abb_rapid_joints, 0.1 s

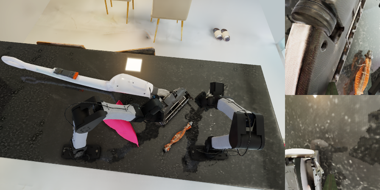R joints -3 79 35 -19 -17 47, 296 -317 53, 45 26 -85, -60 -62 -51, 0. L joints -66 110 64 -2 2 -59, 189 -100 60, 23 -62 -75, -23 -78 58, 0. Camera -198 28 989, 50 -1 -87, 0 -100 1
T_ROB_R: MoveAbsJ [-3.2,78.8,34.8,-19.0,-17.0,47.1], vmax, fine, tool0;
T_ROB_R: g_MoveTo 0.0;
T_ROB_L: MoveAbsJ [-66.3,110.5,64.3,-2.2,2.1,-58.5], vmax, fine, tool0;
T_ROB_L: g_MoveTo 0.0;

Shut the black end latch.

T_ROB_R: MoveAbsJ [0.5,81.2,40.3,-21.0,-14.6,51.4], vmax, fine, tool0;
T_ROB_L: MoveAbsJ [-66.3,111.6,62.9,-3.6,0.9,-58.8], vmax, fine, tool0;
